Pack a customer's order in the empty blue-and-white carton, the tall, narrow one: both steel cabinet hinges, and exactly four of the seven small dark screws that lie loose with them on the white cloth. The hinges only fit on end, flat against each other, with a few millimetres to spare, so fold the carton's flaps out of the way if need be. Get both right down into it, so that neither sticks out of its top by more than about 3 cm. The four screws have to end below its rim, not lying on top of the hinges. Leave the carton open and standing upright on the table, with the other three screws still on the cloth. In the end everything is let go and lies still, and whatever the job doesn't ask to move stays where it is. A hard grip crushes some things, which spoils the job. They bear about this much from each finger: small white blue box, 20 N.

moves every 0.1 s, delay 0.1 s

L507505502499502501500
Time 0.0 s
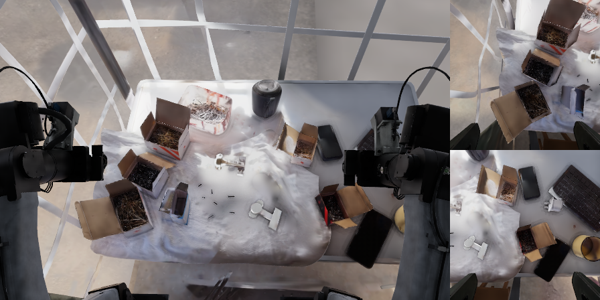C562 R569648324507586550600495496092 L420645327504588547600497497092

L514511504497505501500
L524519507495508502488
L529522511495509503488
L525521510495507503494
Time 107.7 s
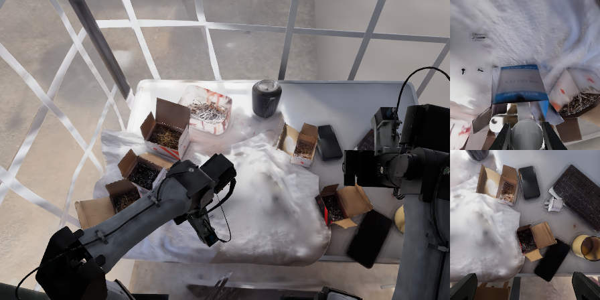C562 R569648324507587550600495496092 L466693317468592521421486440031

hold
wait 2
L499500502498500498490
L498499503496500496490
L497499504494500495490
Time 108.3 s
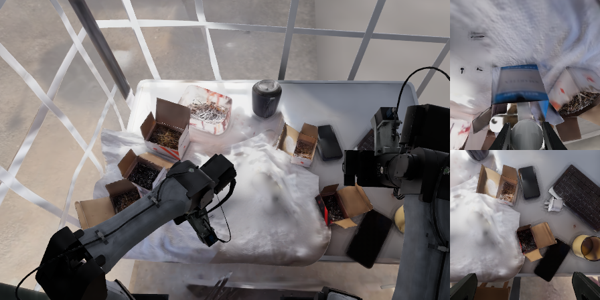C562 R569648324507587550600495496092 L466693318468592521421486441031

L497499506492501494490
L498500506491501493490
L499500507490501493490
L500502507491502493490
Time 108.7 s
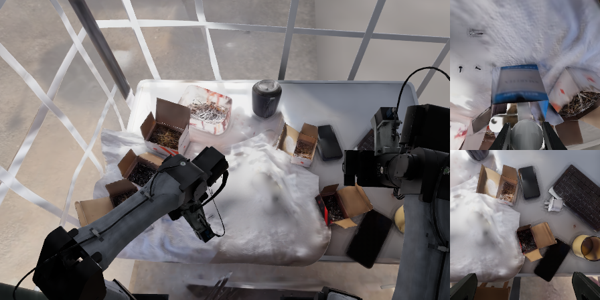C562 R569648324507587550600495496092 L464693319472595516421487440031

L502503506491502493490
L504503504492502495490
L505503503494502496490
L505503502495502497490
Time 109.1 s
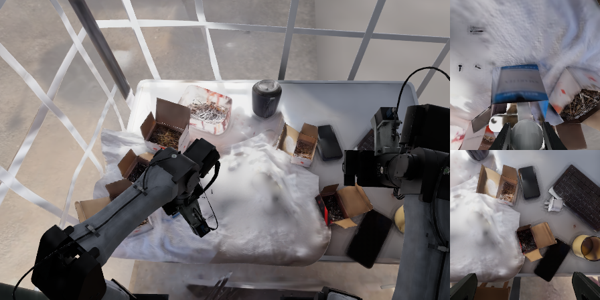C562 R569648324507587550600495496092 L463693321476596513420487441031

L505503502495501497490
L505503502495501497490
L505503501496501498490
L505502500498500498490
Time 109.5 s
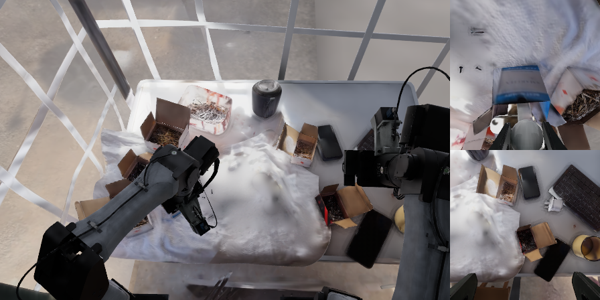C562 R569648324507587550600495496092 L463693321476597510420487442031

L504501499
L503501499
L502501499
hold
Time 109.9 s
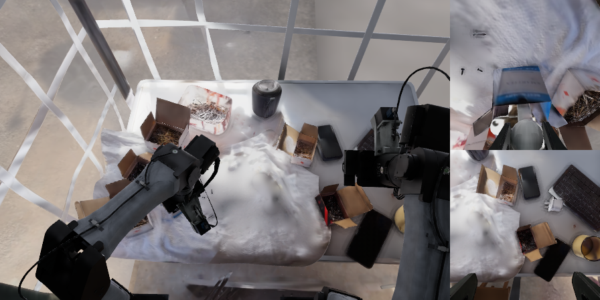C562 R569648324507587550600495496092 L464694321477597509419487442031

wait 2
L501501498
L500503497500500501490
L500504496500498502490
L498506495500496503490
L497507495500495504490
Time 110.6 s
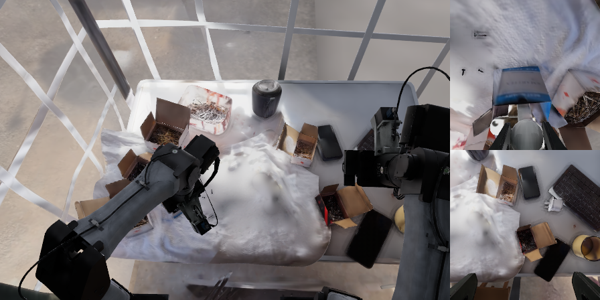C562 R569648324507587550600495496092 L464694321478597509420487442031

L497510495500495504490
L496511495500501504490
L495513495500507503490
L495515495500508502490
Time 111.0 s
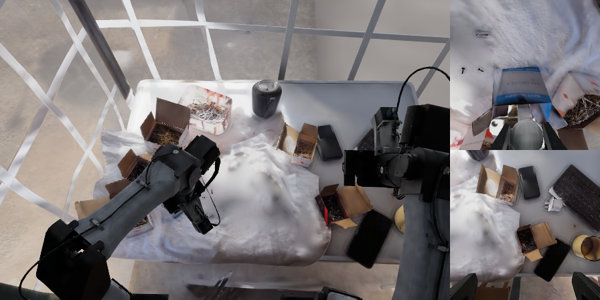C562 R569648324507587550600495496092 L464694321478597509421487440031

L495515495500507501490
L495514494498501502490
L495514494496495504490
L496513493495494504490
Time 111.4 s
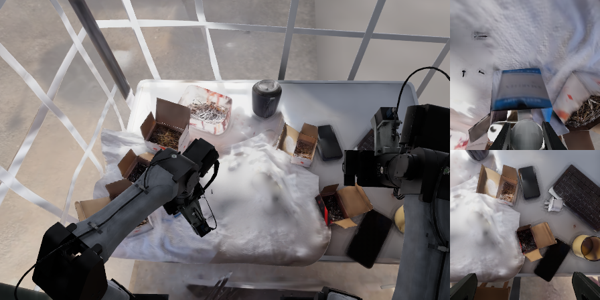C562 R569648324507587550600495496092 L464696321479597511419489443031

L496513494496494504490
L496511496498499503490
L496509496499503501490
L494508496499504502490
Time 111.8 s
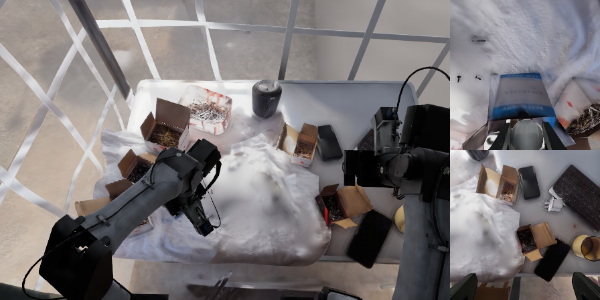C562 R569648324507587550600495496092 L465699321478597507421487440031

L494508496499504502490
L494505497500503502490
L493505497500502503490
L492506497501502503490
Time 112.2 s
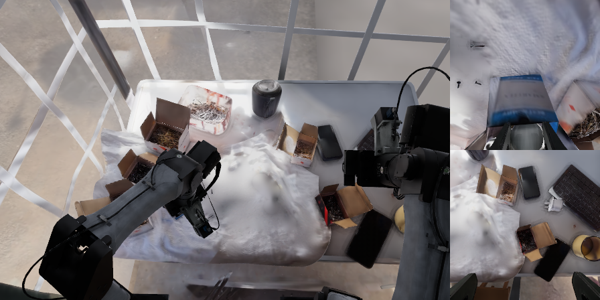C562 R569648324507587550600495496092 L465700320479597507419486442031

L492509498501501503490
L500500500500500500490
hold
hold
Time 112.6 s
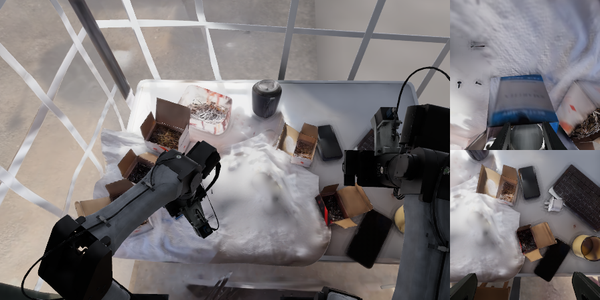C562 R569648324507587550600495496092 L465700320479598507419487443031

hold
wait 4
L499500501501500500514
L499500501501500500510
L499500500500500500508
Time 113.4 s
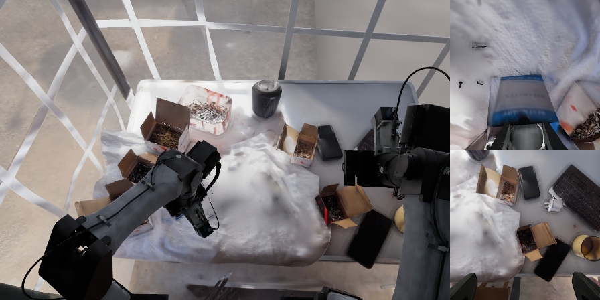C562 R569648324507587550600495496092 L465700320480598507419487443037

hold
L498501501
L497501501
L499489500
L501478499
L503461497
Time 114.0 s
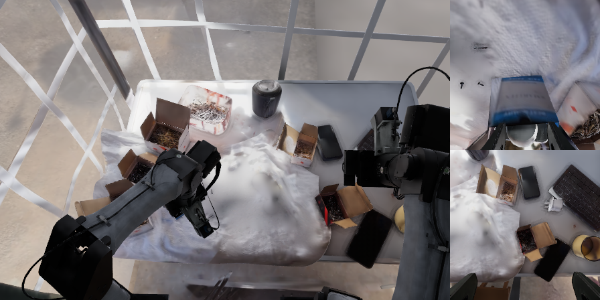C562 R569648324507587550600495496092 L465699320480598506419487443041

L504451496
L493446498503504498500
L483443501504507496500
L474452504504510496500
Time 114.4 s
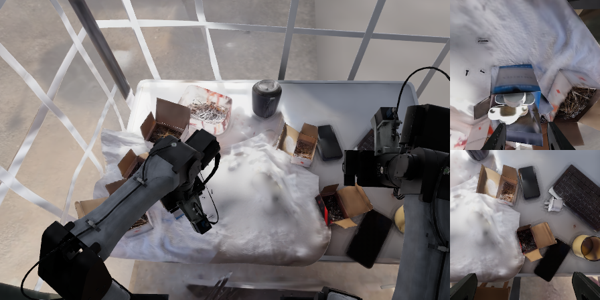C562 R569648324507587550600495496092 L465688319478598504419484443041

L480468505504508496500
L490484501502507498500
L498492497501506499500
L499492496501504499500
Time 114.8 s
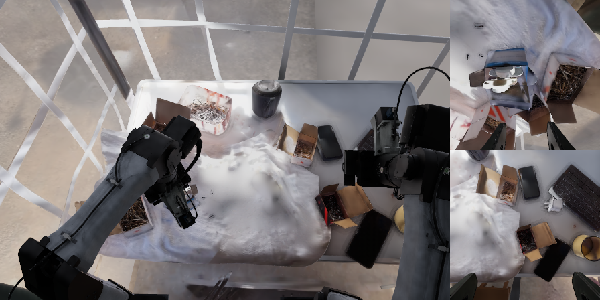C562 R569648324507587550600495496092 L458678321482598508416488447041

L499492496
L499492496
L499493497
L500494498
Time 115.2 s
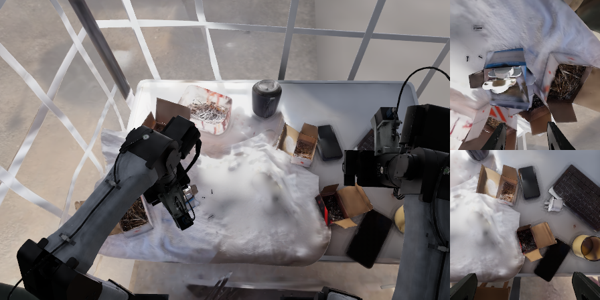C562 R569648324507587550600495496092 L458677320482598508415489449041

L500497499
hold
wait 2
L493498504500493497500
L485496508499487493500
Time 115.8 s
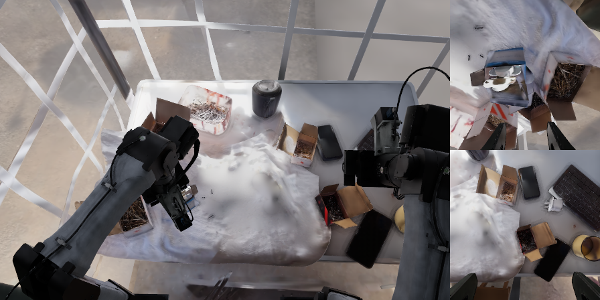C562 R569648324507587550600495496092 L458676320483598509414490449041

L479494511500481490500
L478494511500479489500
L480495510500479488500
L481495511499478488500
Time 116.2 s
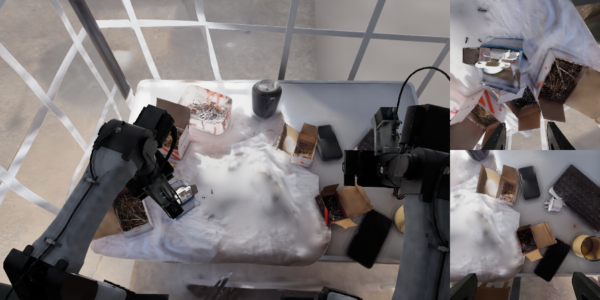C562 R569648324507587550600495496092 L450674324490599506425497434041

L482495511499478487500
L482495512499478487500
L482498511498478487500
L482499511498478487500
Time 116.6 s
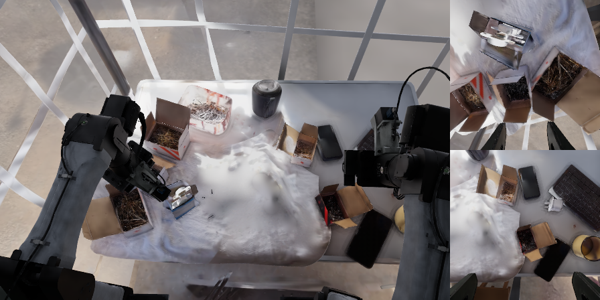C562 R569648324507587550600495496092 L442671328501600507442506419041

L482500512497478487500
L482501513496478487500
L482502514496478486500
L482502514496478486500
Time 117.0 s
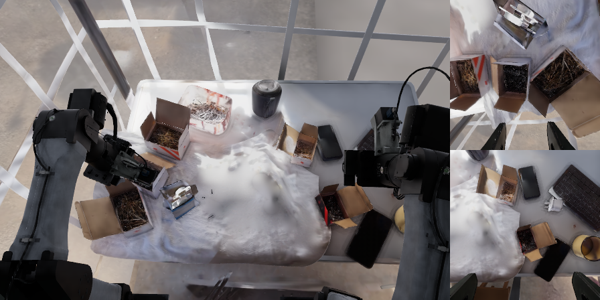C562 R569648324507587550600495496092 L435669331511599509463513408041

L490503510496484490500
L492503509497486490500
L491504509497486490500
L488504510497485490500
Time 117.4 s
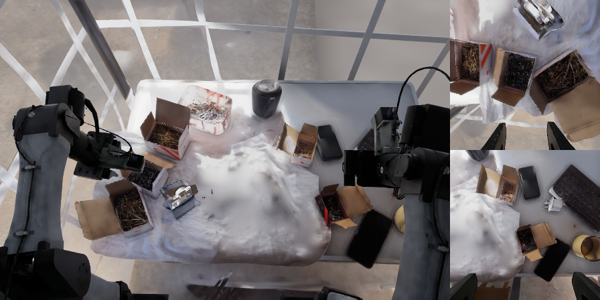C562 R569648324507587550600495496092 L430667334519597511479515403041

L493505508496489493500
L495505507496491493500
L494505507496491494500
L492505507497490494500
